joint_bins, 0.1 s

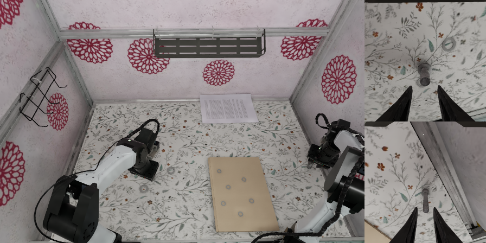R joints -33 108 77 -52 0 0, 317 -503 58, 12 -8 -99, -53 -85 1, 30. L joints -21 88 59 -52 0 0, 271 199 77, 15 -6 -99, -37 -93 0, 49. Camera -123 56 882, 64 0 -77, -1 -100 -1

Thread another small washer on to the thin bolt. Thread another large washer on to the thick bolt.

141 118 117 131 127 128 84 126 131 136 129 130 135 133
